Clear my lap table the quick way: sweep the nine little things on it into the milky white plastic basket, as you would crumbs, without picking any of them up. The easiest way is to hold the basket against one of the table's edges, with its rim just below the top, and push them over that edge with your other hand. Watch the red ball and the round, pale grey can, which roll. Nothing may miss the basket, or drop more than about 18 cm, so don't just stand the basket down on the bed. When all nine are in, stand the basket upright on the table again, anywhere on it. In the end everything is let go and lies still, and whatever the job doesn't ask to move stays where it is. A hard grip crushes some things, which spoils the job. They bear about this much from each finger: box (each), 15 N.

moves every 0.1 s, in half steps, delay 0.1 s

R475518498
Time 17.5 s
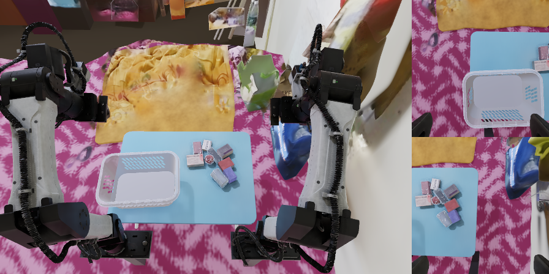C557 R559637357498589545600502500094 L421637360501589545600499501094

R451534497502500502500
R455530497
R449522498510504502492
R448516504515506504492
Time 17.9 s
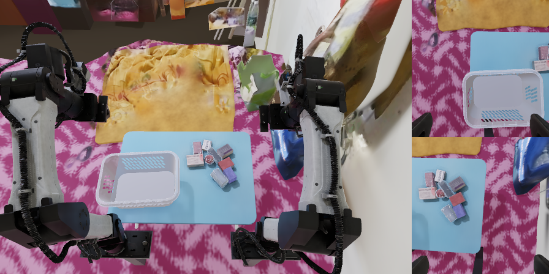C557 R552644356496591542600503503092 L421637360501589545600499501094

R433530500513504504500
R432534503513506504495
R432534506515510504495
R432532508515510506500
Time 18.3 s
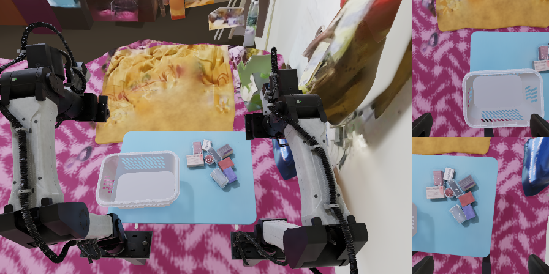C557 R541652355494590542600504506083 L421637360501589545600499501094

R435530510517512507495
R435530510517512507495
R435530510517512507500
R433530512517512507495
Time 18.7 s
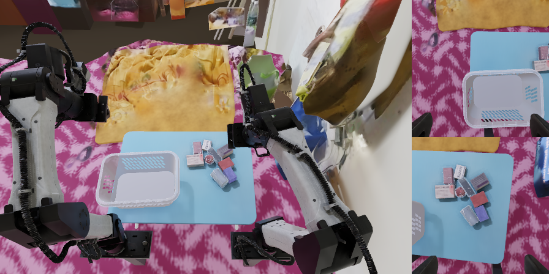C557 R529661354492590544600505507077 L421637360501589545600499501094

R433530512517512507495
R431530513515512508500
R431532515515512508495
R429538515513512508495
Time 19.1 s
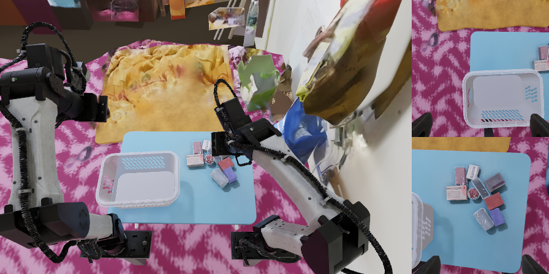C557 R517668353490588547599507507072 L421637360501589545600499501094

R429544515511512508500
R427544513511512508495
R427544513511510508495
R425542514513510508500
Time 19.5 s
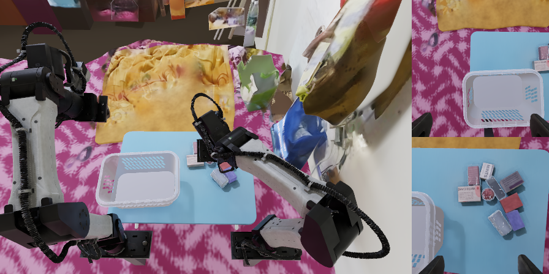C557 R506677352489587548599509507065 L421637360501589545600499501094

R425544514513510508495
R425544512513510508495
R425544512512510510500
R429548511511508508500
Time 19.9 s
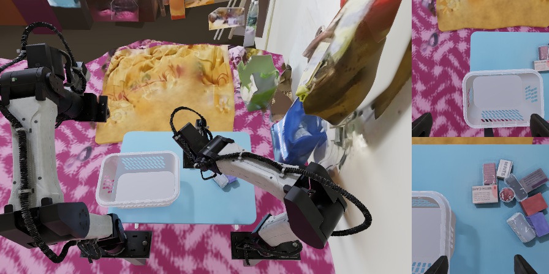C557 R494685352488585550599510507059 L421637360501589545600499501094

R435548512511508508500
R445544511511508506500
R455536509509508507500
R469518509509508507500
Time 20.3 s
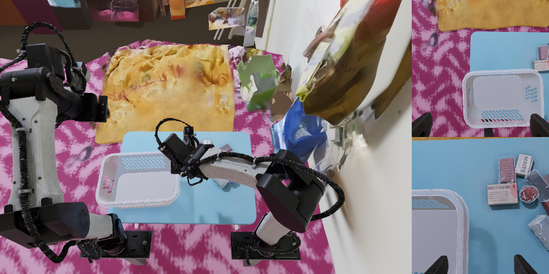C557 R484694352486584552599512506059 L421637360501589545600499501094

R479518509509506505500
R485520506507506503500
R488526504506504499500
R492528501
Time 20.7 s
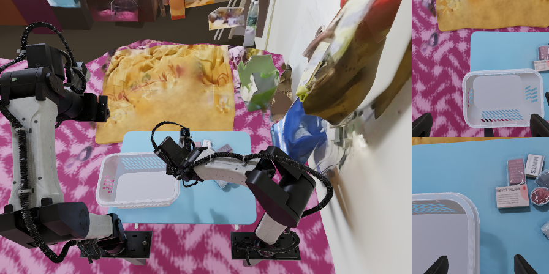C557 R480697353484583554599515505059 L421637360501589545600499501094

R492524501
R492520503
R492520503
R494522501
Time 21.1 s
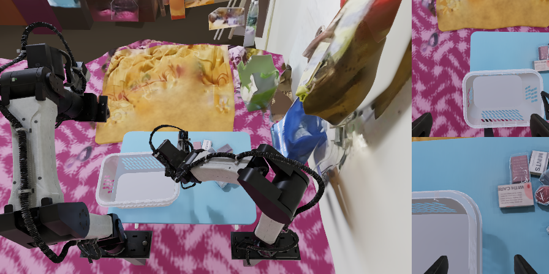C557 R479700353485583554599515505059 L421637360501589545600499501094

R496518501
R498512498
R500508500
R502506500
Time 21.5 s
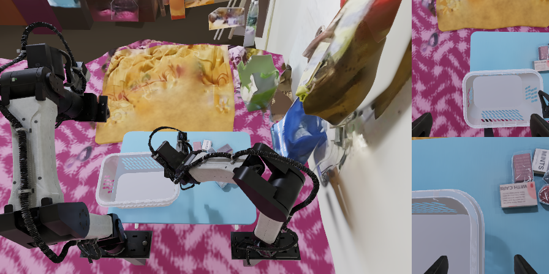C557 R478702353484582554599515505059 L421637360501589545600499501094

R502506500
R504508499
R502506500
R504506499
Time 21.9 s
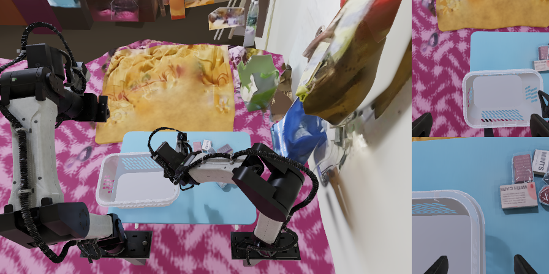C557 R478702353485582555599515505059 L421637360501589545600499501094

hold
hold
hold
hold
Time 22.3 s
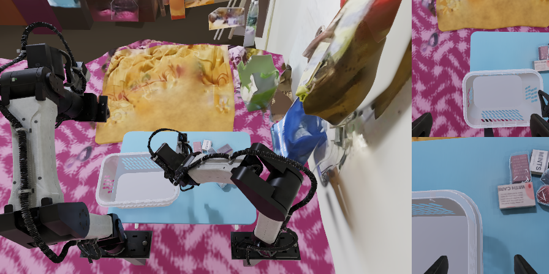C557 R479703354486582556599514504059 L421637360501589545600499501094

hold
R491526495
R484550490
R481572485
R480574487
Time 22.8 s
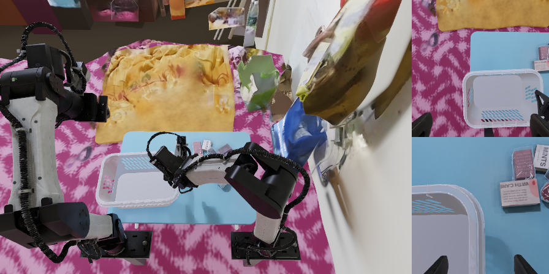C557 R478708352487582555599513505059 L421637360501589545600499501094

R481540497
R483510507503502508500
R487492510504502510460
R493490507503502506460
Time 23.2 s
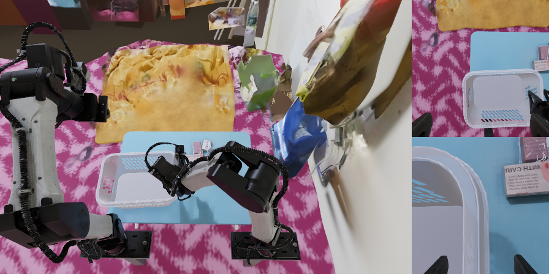C557 R476716350487583555599512505049 L421637360501589545600499501094

R497492507503500504461
R501494504500500502481
R499494504500500502486
R501494504500500502486
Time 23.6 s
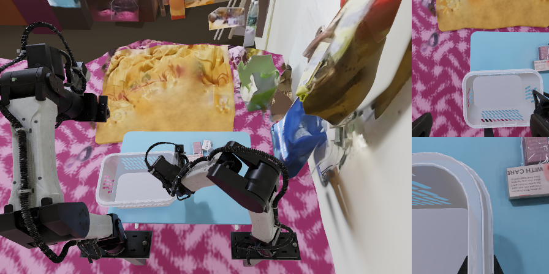C557 R475716351486582555599514505015 L421637360501589545600499501094

R498494502500500502486
R494482529
R488470554
R483464561
R478458578
R472464579
R472468583498494500490
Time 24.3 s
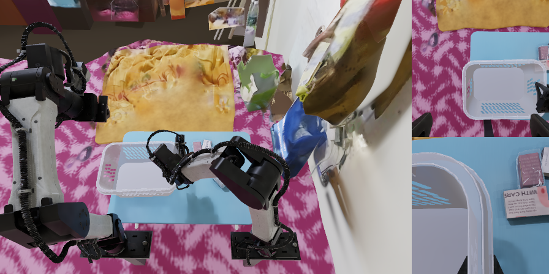C557 R475711360487581557599514502015 L421637360501589545600499501094

R477478562498494500490
R479478562500494500490
R480478568500492502490
R481474586500494502490
